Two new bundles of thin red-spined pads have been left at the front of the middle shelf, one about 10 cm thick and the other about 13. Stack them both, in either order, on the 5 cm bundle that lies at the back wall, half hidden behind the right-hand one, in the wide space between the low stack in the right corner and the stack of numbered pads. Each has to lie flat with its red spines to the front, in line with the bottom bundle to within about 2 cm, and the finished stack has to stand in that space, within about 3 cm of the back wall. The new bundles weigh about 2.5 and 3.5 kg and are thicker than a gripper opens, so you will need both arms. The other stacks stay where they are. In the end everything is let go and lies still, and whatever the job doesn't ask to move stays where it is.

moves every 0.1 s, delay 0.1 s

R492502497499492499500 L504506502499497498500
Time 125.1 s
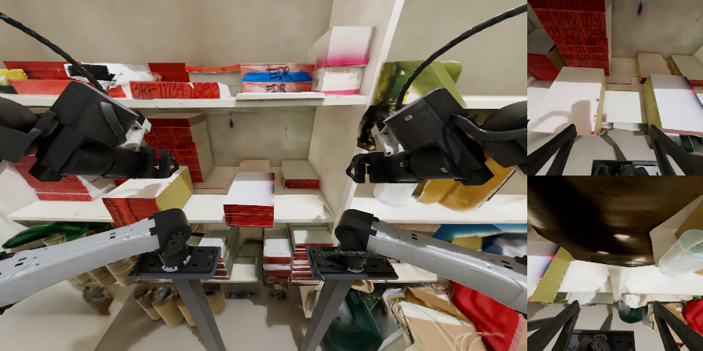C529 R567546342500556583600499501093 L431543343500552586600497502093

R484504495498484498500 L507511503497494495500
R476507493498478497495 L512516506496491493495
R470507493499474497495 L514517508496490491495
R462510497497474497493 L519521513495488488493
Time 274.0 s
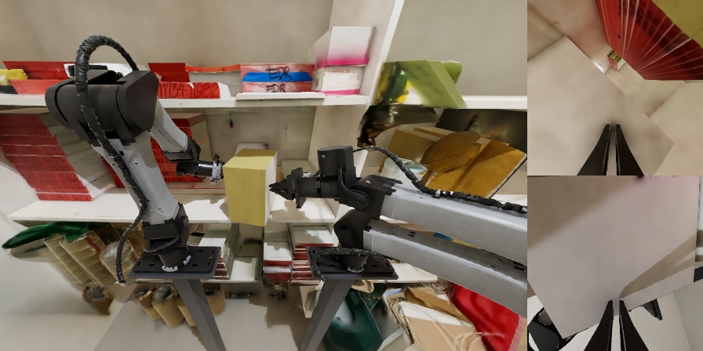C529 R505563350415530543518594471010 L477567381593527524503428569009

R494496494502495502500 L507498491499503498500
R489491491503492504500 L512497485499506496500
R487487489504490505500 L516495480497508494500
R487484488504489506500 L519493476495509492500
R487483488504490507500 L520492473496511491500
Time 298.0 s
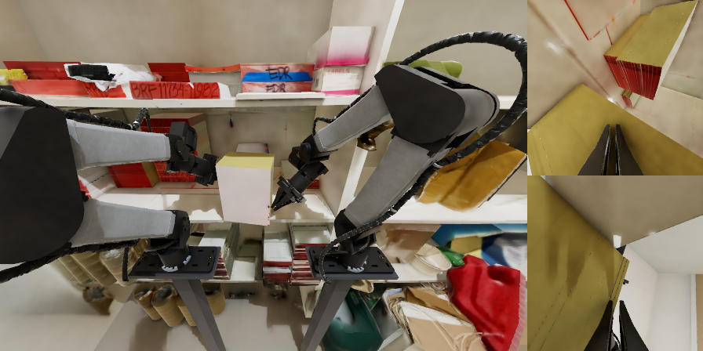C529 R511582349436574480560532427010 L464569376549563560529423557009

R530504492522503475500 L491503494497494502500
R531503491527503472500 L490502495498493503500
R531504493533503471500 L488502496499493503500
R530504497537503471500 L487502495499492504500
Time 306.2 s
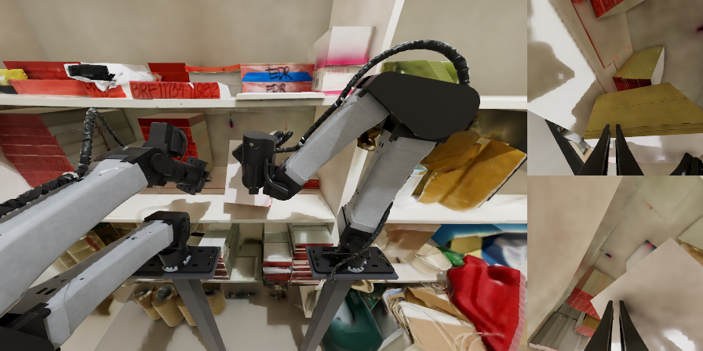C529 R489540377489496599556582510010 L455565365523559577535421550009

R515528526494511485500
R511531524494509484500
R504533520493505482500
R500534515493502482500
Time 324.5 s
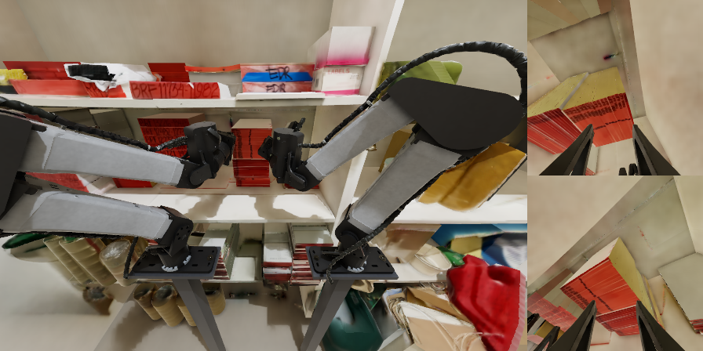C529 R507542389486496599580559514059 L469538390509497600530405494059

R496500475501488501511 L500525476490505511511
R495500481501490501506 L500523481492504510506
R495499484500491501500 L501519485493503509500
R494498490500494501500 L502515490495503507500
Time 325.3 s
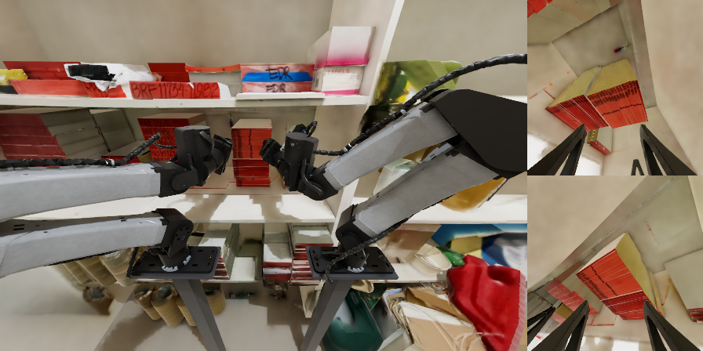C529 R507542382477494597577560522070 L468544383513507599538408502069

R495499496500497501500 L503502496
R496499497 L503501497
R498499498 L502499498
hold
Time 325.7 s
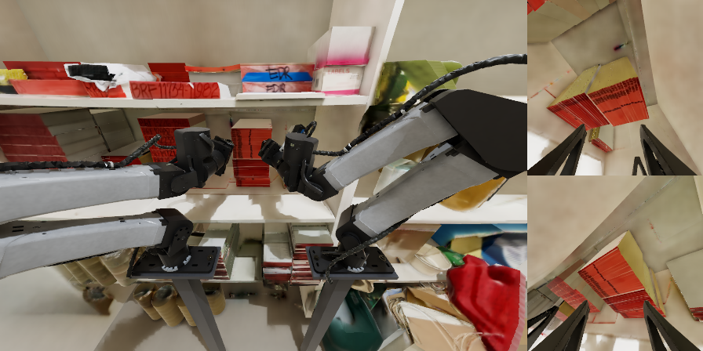C529 R506542381474494596577560524070 L468545382515507599540408501069

L499498500
hold
hold
hold
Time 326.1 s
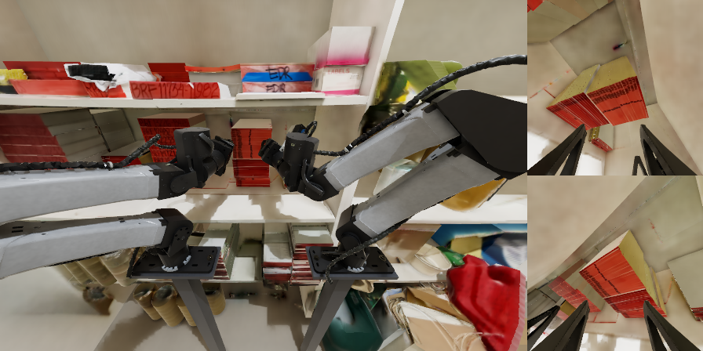C529 R506542381474494596576560524070 L468545382515507599540408500069

hold
hold
hold
hold
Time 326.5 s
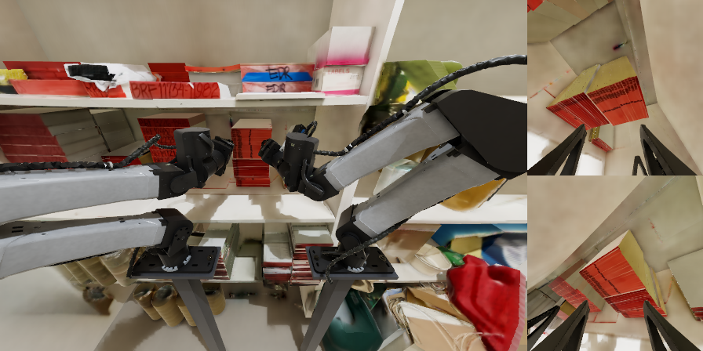C529 R506542381474494596576560524070 L468545382515507599540408500069

hold
hold
hold
hold
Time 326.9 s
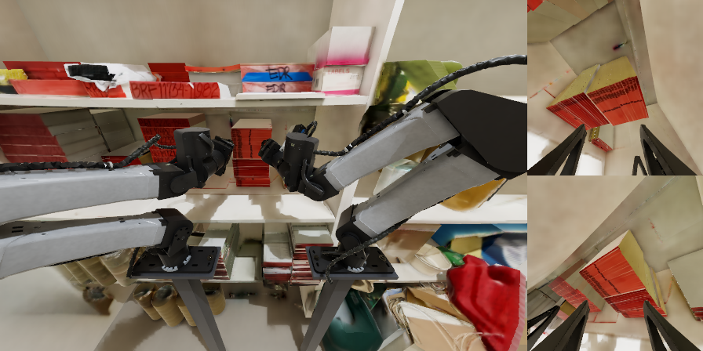C529 R506542381474494596576560524070 L468545382515507599540408500069

hold
hold
hold
hold
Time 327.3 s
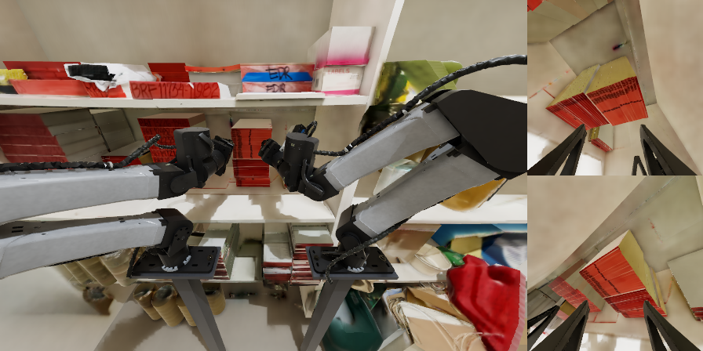C529 R506542381474494596576560524070 L468544382515507599540408500069

done
